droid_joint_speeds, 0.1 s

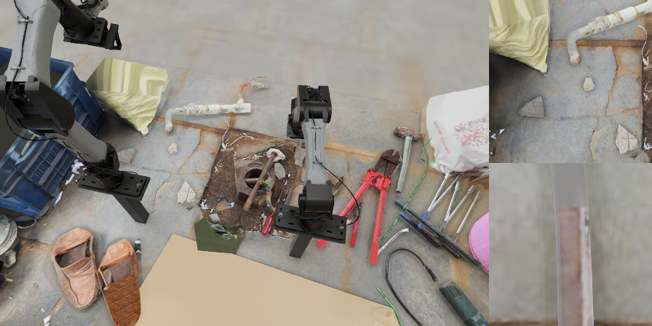R joints 10 169 100 1 11 2, 510 -254 54, 40 -13 -91, 6 -98 17, 17. L joints 12 78 98 -83 5 12, 280 355 617, 46 1 -89, -1 -100 -2, 92. Camera -349 -194 1192, 50 11 -86, 22 -98 0

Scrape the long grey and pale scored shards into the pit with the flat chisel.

[0.27, -0.37, -0.14, -0.35, -0.03, -0.10, 1.00, 0.00, 0.00, 0.00, 0.00, 0.00, 0.00, 0.00]
